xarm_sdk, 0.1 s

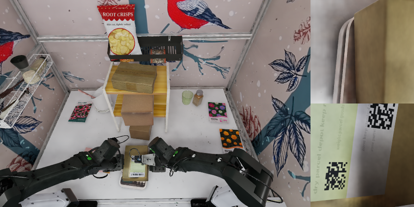R 197 -28 65, 29 49 -82, 95 -1 32, 46. L 189 107 58, 32 -38 -87, -1 -92 40, 0. Camera -128 -56 876, 65 0 -76, -1 -100 -1
right.set_servo_cartesian([196.6, -27.9, 64.7, 158.5, -27.7, 99.9])
right.set_gripper_position(426)
left.set_servo_cartesian([189.1, 107.0, 57.7, 155.3, -17.5, 7.0])
left.set_gripper_position(0)

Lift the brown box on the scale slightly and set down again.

right.set_servo_cartesian([194.1, -22.2, 78.2, 158.5, -29.4, 101.0])
right.set_gripper_position(427)
left.set_servo_cartesian([189.5, 97.3, 75.0, 152.1, -17.4, 6.3])
